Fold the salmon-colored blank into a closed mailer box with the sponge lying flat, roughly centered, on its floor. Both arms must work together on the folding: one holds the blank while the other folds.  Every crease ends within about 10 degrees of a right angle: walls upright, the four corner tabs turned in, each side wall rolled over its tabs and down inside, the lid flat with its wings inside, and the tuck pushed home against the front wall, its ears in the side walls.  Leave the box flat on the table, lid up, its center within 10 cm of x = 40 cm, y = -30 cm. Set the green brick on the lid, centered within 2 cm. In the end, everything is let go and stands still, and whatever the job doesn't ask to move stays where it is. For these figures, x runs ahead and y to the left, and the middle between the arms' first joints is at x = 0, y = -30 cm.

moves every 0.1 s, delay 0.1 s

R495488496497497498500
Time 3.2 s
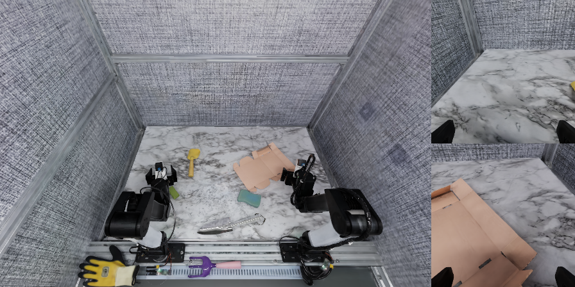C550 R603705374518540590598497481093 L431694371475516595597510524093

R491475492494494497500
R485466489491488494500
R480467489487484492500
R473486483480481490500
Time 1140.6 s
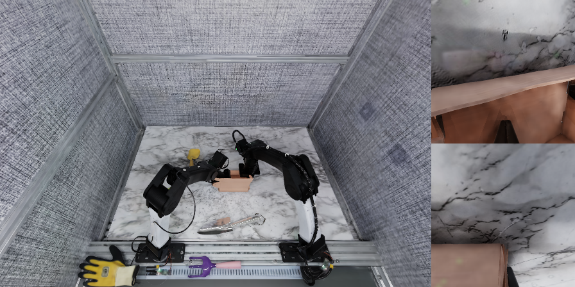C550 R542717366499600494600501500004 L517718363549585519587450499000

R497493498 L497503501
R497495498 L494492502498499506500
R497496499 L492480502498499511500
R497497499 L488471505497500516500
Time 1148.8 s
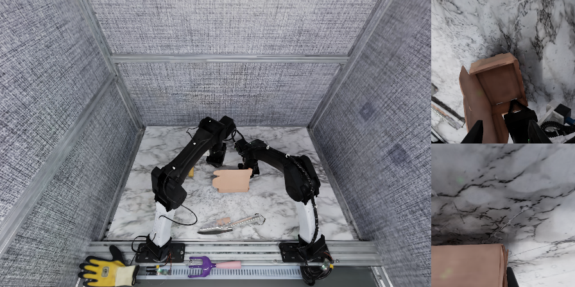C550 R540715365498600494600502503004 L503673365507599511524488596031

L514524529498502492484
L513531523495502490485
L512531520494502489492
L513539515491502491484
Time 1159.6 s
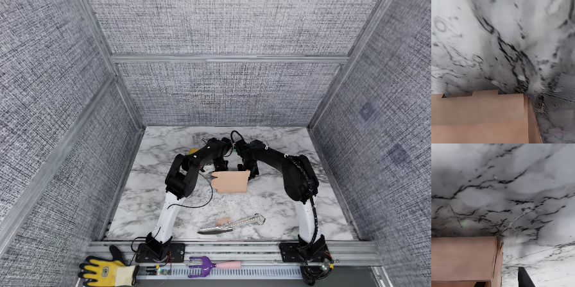C550 R540717365499600493600501502025 L511719366521596482525512596000

R490493503 L490501495
R491494502 L491501495
R491494502 L491501495
R493495501 L491500495498499502500
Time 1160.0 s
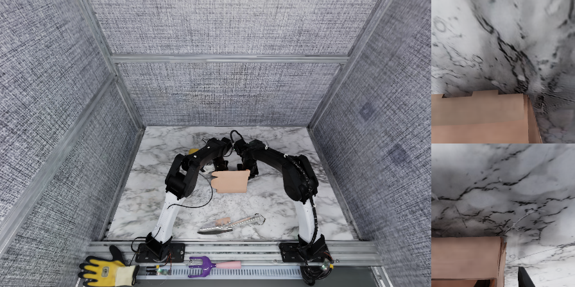C550 R539716365498600494600502502025 L511719366521596483525512596000

R496497501 L490501495498499502500
L490501495498499501500
L490500496497499501500
L491500495497499501500
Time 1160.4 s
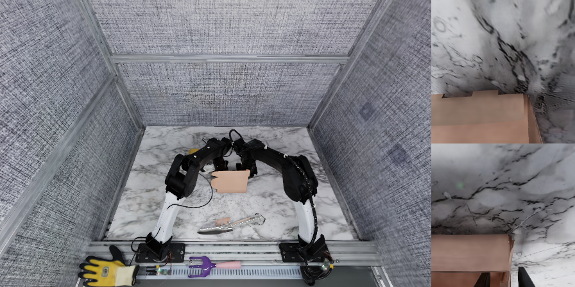C550 R538715365497600494600503501025 L511719366521596483525512596000

L491500495497499502500
L491501495497499502500
L491501495497499502500
L491501495497499502500
R499499501 L490500496497499502500
L490500496497499502500
R498499500 L490499496497499502500
L491499495497499502500
R499501499 L491499495497499502500
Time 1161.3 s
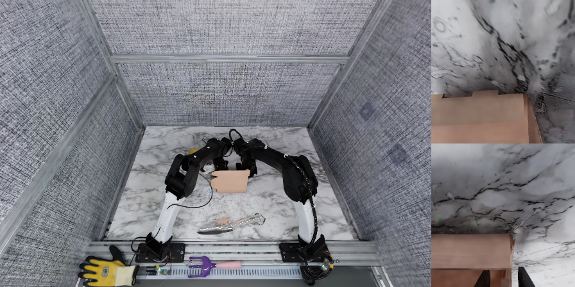C550 R537715365497600495600503501025 L511719366521596483526512596000

R498501499 L491498495497499502500
R498501499 L491498495497499502500
R498501499 L491498495497499502500
L492498496
L493498497
L493498498
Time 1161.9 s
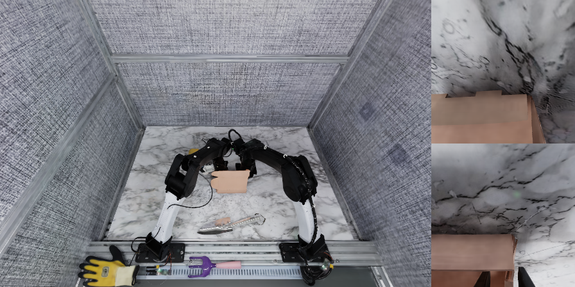C550 R537715365497600494600503501025 L510719364520596480525515596000

L495498501
L498498504
L500498505
L501498505503500499500
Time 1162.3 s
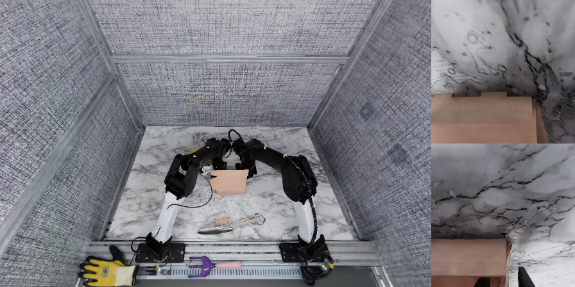C550 R537715365497600494600503501025 L509719363518596478525517595000

L501498505503500499500
L501498505503499499500
L501498505503499499500
L501498505
L501498505
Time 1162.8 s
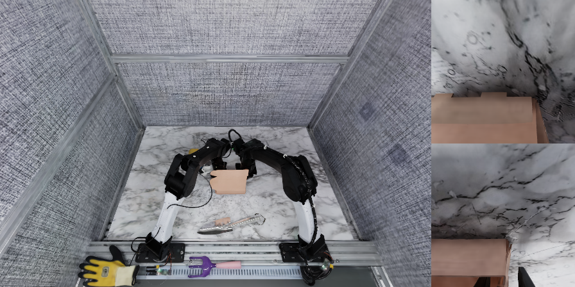C550 R537715365497600494600503501025 L509719363519596479525517595000

L501498505
L501500504
L502502504
L502502504
L502501504
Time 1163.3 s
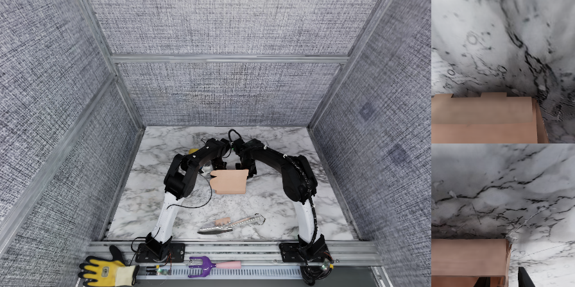C550 R537715365497600494600503501025 L509719363519596479525516596000

R502502497499499501500 L502501504
R503504494500499503500 L502501504
R504505492500499504500 L502501504
R505505491500500503500 L502501504
R502498494502500503500 L502501504
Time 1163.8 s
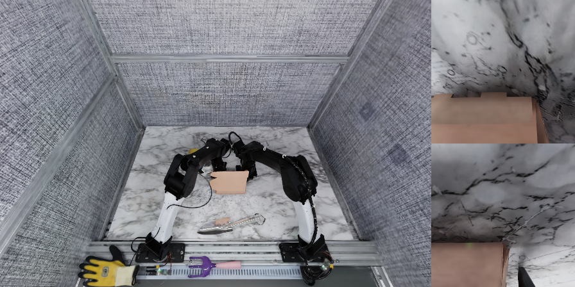C550 R538718363497600492600503501025 L509719363519596479525516596000

R501497494502499503500 L501501503
R501497495 L501501503
R501497495 L501501503
R502497495 L501501503
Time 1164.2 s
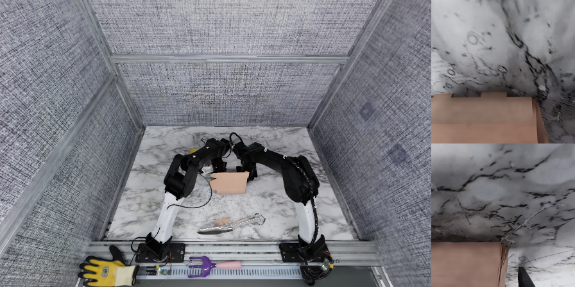C550 R538719363496600494600504501025 L509719363519596479524516596000

R501496495 L501501503
R501497495500500501486 L501501503
R501497495500500501486 L501501503
R501497496500500501488 L501501503
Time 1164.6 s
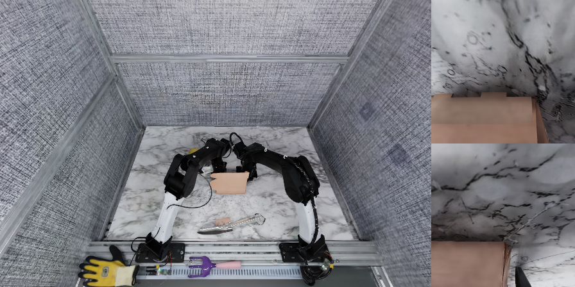C550 R537718362493600494600507501013 L509719363519596479524516596000

R502497497500500500495 L501501503
R501497499 L501501502
R501497500 L501501503
R500498500 L501501502
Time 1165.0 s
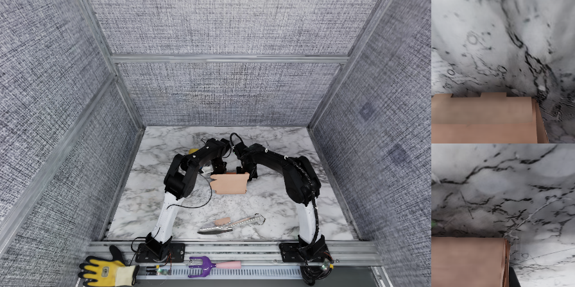C550 R537718362494600494600507501006 L509719363519596479524516596000

R500497500 L501501502
R500498500 L501501502
R500498500 L501501503
R500498500 L501501503
R500498500 L501501502
R500498500 L501501502
L501501503
L501501503
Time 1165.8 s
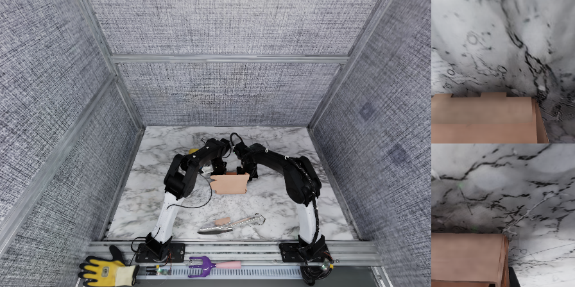C550 R537718361494600493600506501006 L509719363519596479524516596000

R499501502 L501501502
R499501502 L501501502
L501501502
L501501502
L501501503
L501501502
R499501501501499497500 L501501503
R499501501501499494500 L501501503
R499500501501498492500 L501501502
R499502502501498490500 L501501502
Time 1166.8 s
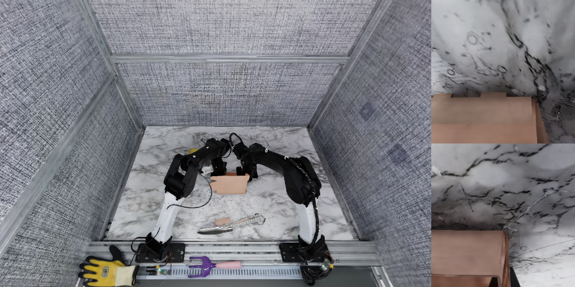C550 R537717361497600494600503502006 L509719363519596479524516596000

R499504502500499493500 L501501502
R499506501499499495500 L501502502
R499507501499500497500 L501502502
R499507502 L501502502
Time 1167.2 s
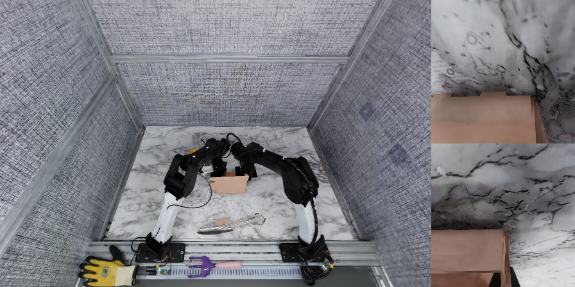C550 R537716361502600495600499503006 L509718364519596480524516596000

R498507502499500498510 L501502502
R498507502499500498510 L501502502
R499506501500500498506
R502506500 L501501499
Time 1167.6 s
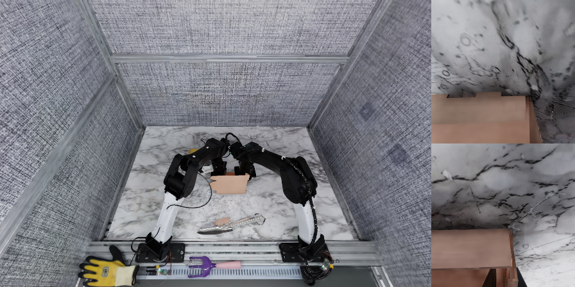C550 R536717362502600495600498504015 L509719364519596481524514596000

R503504500 L501501498
R503504499 L501501498
R503504499 L501501498
R502503498 L501501498
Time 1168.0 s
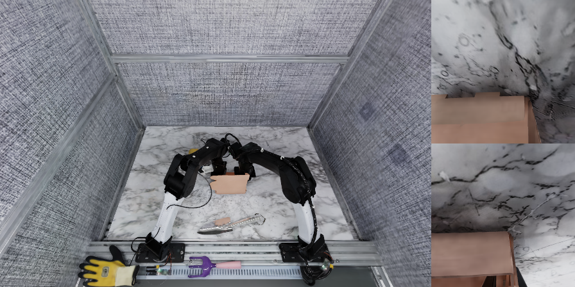C550 R537717362503600495600497504015 L509719365519596481524514596000

R502502498 L501501498
R502502498 L501501498
R501502499 L501501498
L501501498
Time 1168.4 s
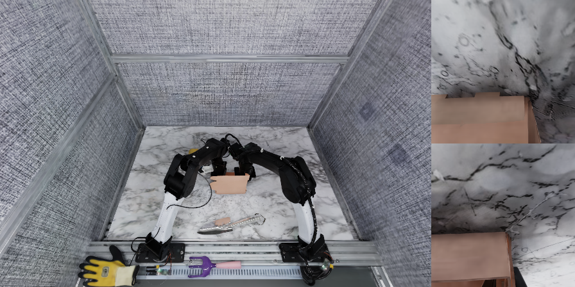C550 R537718361504600494600496503015 L509719365519596481524514596000

L501501498
L501501498
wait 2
R500501500500500503500
R500502500499500505500
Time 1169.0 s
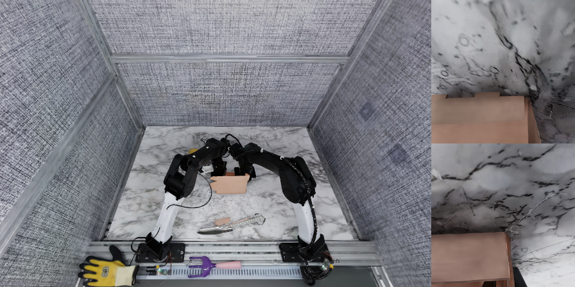C550 R537718361504600495600496503015 L509719365519596481524514596000

R500502500499500507500
R498502499499500509500
R498501499499499508500 L497487497501506500500
R498501499499499505500 L495474495504511501500
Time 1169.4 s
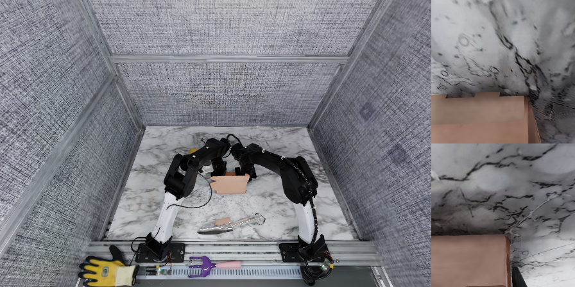C550 R537718361499600494600502502015 L509719365519596481524514596000

R498501499499499503500 L495473496504510501500
R498501499 L493467496504515501514
R498501499 L492461495505520501506
R498501499 L490457495505524500505
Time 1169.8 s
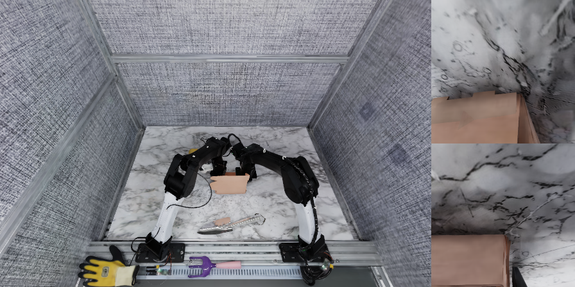C550 R537719361498600494600502503015 L508716366516597483536511593009

L489458493505525501500
L490463491503520501500
L490468490504522501505
L490472489504524500505
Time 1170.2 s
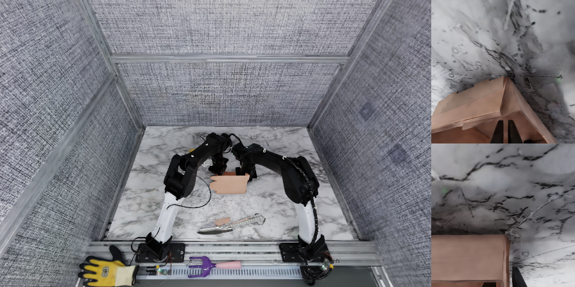C550 R537719361497600494600503503015 L506711366513598483554507584007

L491473489506527499506
L492472490507529498500
L493471489508529498506
L493470490509530497500
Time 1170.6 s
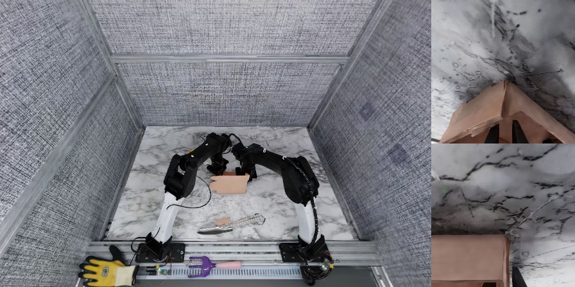C550 R537719361497600494600503503015 L504712366509598483572505569014

L494469491510530497506
L493470492510530497500
L494472493510531497506
L494474493510531497500
